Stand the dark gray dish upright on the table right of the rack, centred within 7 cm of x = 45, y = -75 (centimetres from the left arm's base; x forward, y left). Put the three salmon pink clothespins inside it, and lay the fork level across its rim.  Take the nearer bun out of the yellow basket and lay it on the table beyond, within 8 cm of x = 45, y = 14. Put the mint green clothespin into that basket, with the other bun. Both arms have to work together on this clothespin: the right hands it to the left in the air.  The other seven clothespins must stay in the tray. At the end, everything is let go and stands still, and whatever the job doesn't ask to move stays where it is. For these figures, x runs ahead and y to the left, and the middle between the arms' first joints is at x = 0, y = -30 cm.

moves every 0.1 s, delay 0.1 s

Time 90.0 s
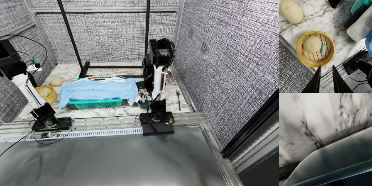C541 R517665441499600499468499405015 L335630413525596514585485449026

R501501499
hold
R501501500500500500485
R501500500500500500485
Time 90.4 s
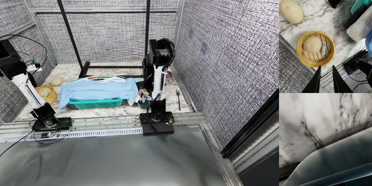C541 R517665441499600499468498405004 L335630413525596514585485449026

hold
hold
hold
hold
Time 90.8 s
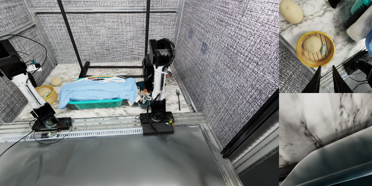C541 R517665441499600499468498405004 L335630413525596514585485449026

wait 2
R501491500
R500482500
R500465501
R500449503
R500442504
R501444499
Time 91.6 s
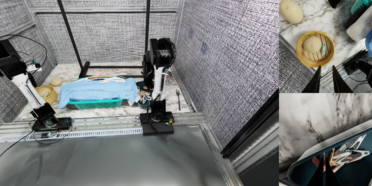C541 R517655443498600500468500405004 L335630413525596514585485449026

R502464493
R503480490497500499497
R503490491
R502492495
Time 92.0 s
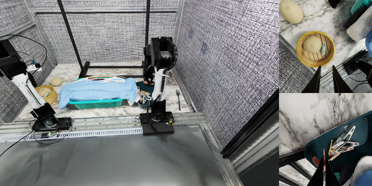C541 R517648441499600498468498405004 L335630413525596514585485449026

R502492498
R502492499
R502492501
R502493502
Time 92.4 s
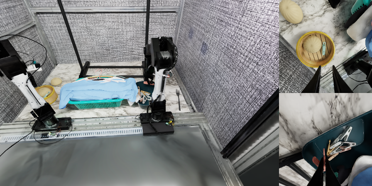C541 R517646440499600498468497405004 L335630413525596514585485449026

R501496503
R501498502
hold
hold
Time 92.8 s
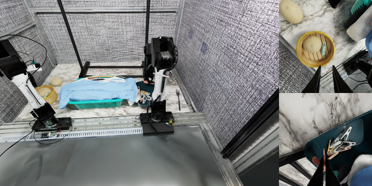C541 R517646441499600498468498405004 L335630413525596514585485449026

R504499506500493500497
R508499511499485499497
R511499515498478499497
R512503515496474498497
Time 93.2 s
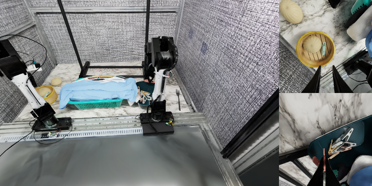C541 R519643444500600501477501403004 L335630413525596514585485449026

R512506513495471498497
R512506513495470498497
R512505513495470498497
R512505514495470498497
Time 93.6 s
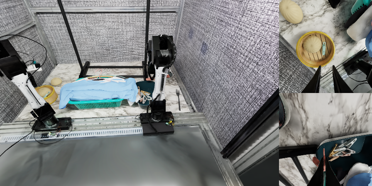C541 R524643450502600498507498400004 L335630413525596514585485449026

R512505514495469497497
R512506513495469497497
R512506513495469498497
R512506513495470498497
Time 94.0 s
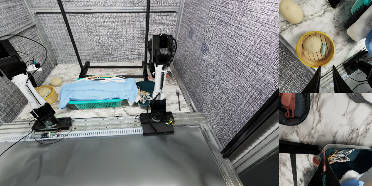C541 R527642454505600498531496405004 L335630413525596514585485449026

R513506515495470498497
R512507516495470498497
R513508517495470498497
R513508517495470498497
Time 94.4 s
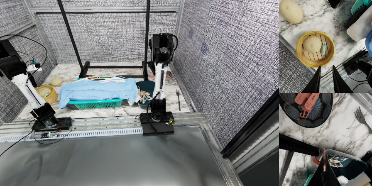C541 R532642460508600497559493419004 L335630413525596514585485449026

R513508517495470498497
R513507517496469498497
R513508517496469498497
R513508517496470498497
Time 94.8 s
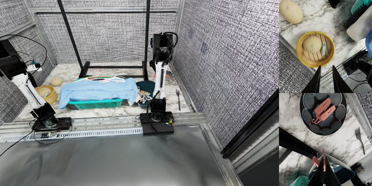C541 R536642465511599498577490436004 L335630413525596514585485449026

R513509518495470498497
R512510519495470498497
R512510518495470499497
R512510518495470499497
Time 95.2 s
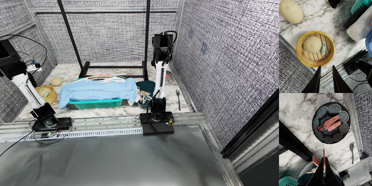C541 R541641471514599499592487463004 L335630413525596514585485449026

R512510518496470499497
R511510518496470499497
R510511518496469499497
R510512519496469499497
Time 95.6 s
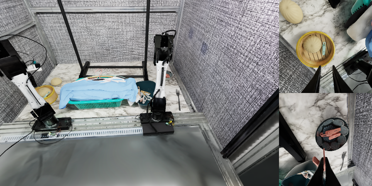C541 R545641475516599501598484487004 L335630413525596514585485449026

R511515521497474499497
R511518521497479500497
R509518519498485500497
R506521515498490501497
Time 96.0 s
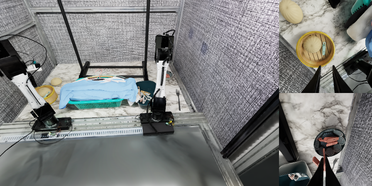C541 R549643480517599501598483509004 L335630413525596514585485449026

R502522511499494501497
R501522510500496501497
R500522510
R500523508
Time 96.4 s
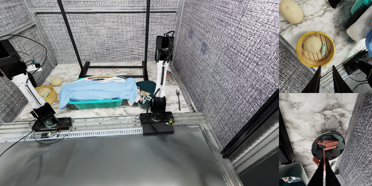C541 R550645482518598502597482514004 L335630413525596514585485449026

R500526506
R500528505
R500525504
R499522504
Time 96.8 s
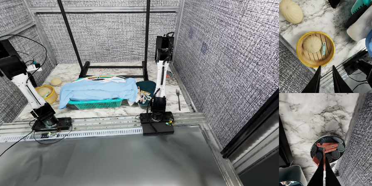C541 R550647483518598502597482515004 L335630413525596514585485449026

R499519503
R499518503
R498516502
R498510501
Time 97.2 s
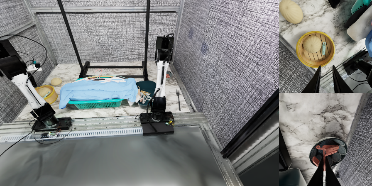C541 R551651483518598501597483515004 L335630413525596514585485449026

R498504501
R498499501
R499498501
R499498500
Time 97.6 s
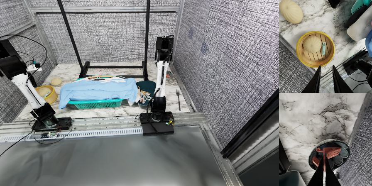C541 R550652484517598501597483515004 L335630413525596514585485449026

hold
hold
hold
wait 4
R500498501501501500514
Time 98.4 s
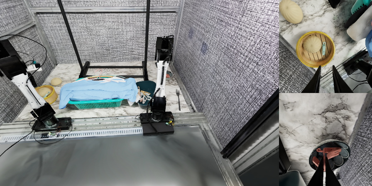C541 R550652484517599501597483515004 L335630413525596514585485449026

R500498501501500500510
R500498501501500500507
hold
hold
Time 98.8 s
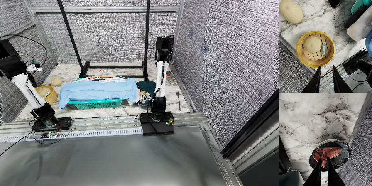C541 R550652484517599501597483515013 L335630413525596514585485449026

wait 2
R499485499
R497472499
R502470486501502501508
R507474471501504502508
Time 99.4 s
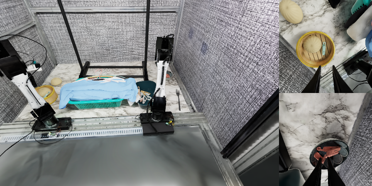C541 R550648484517599502597483515016 L335630413525596514585485449026

R508484467499504502505
R510492463499505503500
R510498464499505503500
R509502460499504504500
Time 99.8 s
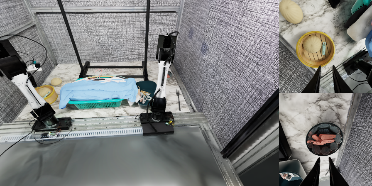C541 R555645469514599498599486508021 L335630413525596514585485449026

R512499461501505503509
R512497464503504503509
R512498465503504503505
R512499465502504504500
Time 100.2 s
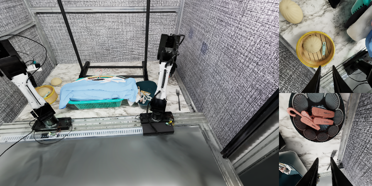C541 R559644457511599497599489502029 L335630413525596514585485449026

R512500464502504504500
R511501464502503504500
R510505463502503504500
R510508464502503504500
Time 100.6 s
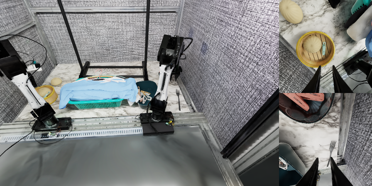C541 R564644444507600498600493495029 L335630413525596514585485449026

R510511465501503504500
R509516468501502504500
R508519473501502503500
R506519477502501503500
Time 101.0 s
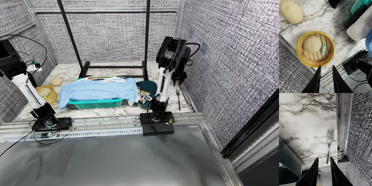C541 R568649430502600496599497487029 L335630413525596514585485449026

R505516483502501502500
R504510491503500501500
R503509495
R502509495502499501500
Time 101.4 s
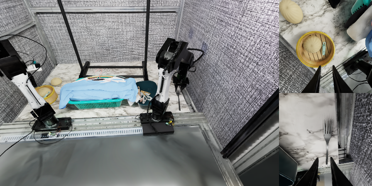C541 R570653426501600497599498485029 L335630413525596514585485449026

R501510494
R500509494501500502500
R499509495
R499509495
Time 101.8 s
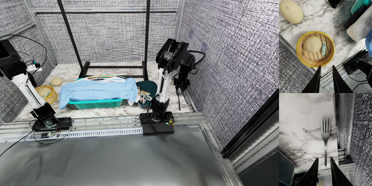C541 R571655424501600498599499484029 L335630413525596514585485449026

R499510495501500501500
R499509495
R499506497
R499504499
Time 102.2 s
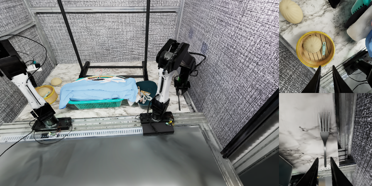C541 R571657422500600498599499484029 L335630413525596514585485449026

R498502500
R497502500
R497502500
R496502500
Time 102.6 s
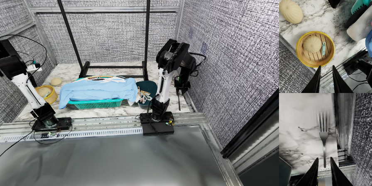C541 R571657422500600498599499484029 L335630413525596514585485449026

R497502500
R498502500
R499500500
hold
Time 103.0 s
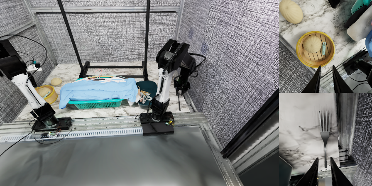C541 R571658422500600498599500484029 L335630413525596514585485449026

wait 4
R500508499
R500513498
R501517498
R502514500
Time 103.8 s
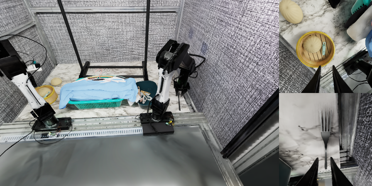C541 R570660421500600498599500485029 L335630413525596514585485449026

R503513501
R503513500500500501500
R502514499
R502515498
